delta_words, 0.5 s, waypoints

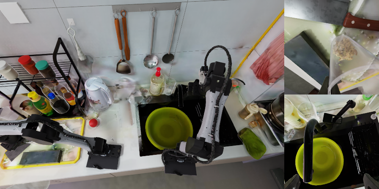R 302 629 444, 5 87 49, 100 0 -10, 93. L -632 807 224, 7 99 9, 45 -11 88, 5. Camera 957, 1 83 56, 100 -1 0

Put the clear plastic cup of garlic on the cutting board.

R right 0 L left 7 down 12 near 4 cw 1 close 5
